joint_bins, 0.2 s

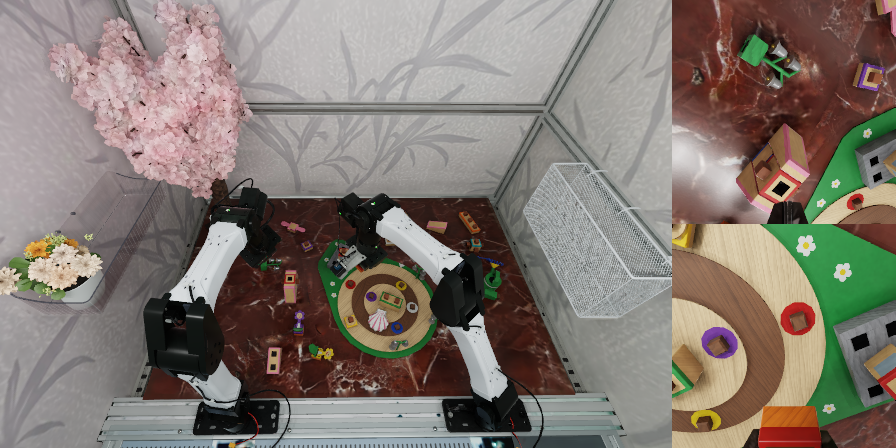R joints 39 132 131 -85 0 -90, 360 -17 121, 5 4 -100, 78 63 7, 26. L joints -8 94 86 -63 3 -52, 364 247 168, 31 -10 -95, 65 -70 29, 0. Camera -128 68 882, 64 -1 -77, -1 -100 0

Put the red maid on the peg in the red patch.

132 140 127 136 128 107 0 127 128 128 128 129 128 0
